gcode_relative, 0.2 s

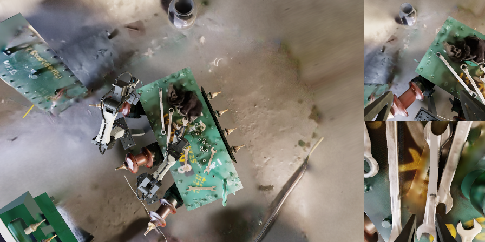R 299 -1 38, 6 26 -96, 90 -44 -6, 27. L 212 386 326, 43 27 -86, 53 -85 -1, 94. Camera 423 35 2001, -1 4 -100, 92 -40 -3

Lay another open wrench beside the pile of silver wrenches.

T1 G91 G1 X-0.1 Y0.1 Z0.9 A0.0 B0.0 C0.0 S28.1
